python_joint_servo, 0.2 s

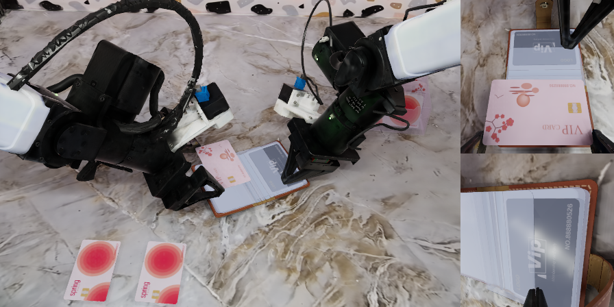R joints 26 109 63 -35 -30 4, 284 -78 21, -7 51 -86, 38 -78 -49, 0. L joints -35 89 36 4 18 21, 266 50 54, 34 -62 -71, -89 -46 -2, 84. Camera -120 -14 517, 67 4 -74, 5 -100 -1
right.servo_j([0.458, 1.909, 1.099, -0.605, -0.518, 0.077])
right.gripper.move(0.000)
left.servo_j([-0.602, 1.559, 0.635, 0.071, 0.317, 0.359])
left.gripper.move(0.084)

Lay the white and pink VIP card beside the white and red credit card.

right.servo_j([0.461, 1.912, 1.090, -0.607, -0.496, 0.076])
left.servo_j([-0.597, 1.539, 0.606, 0.072, 0.314, 0.356])
left.gripper.move(0.079)
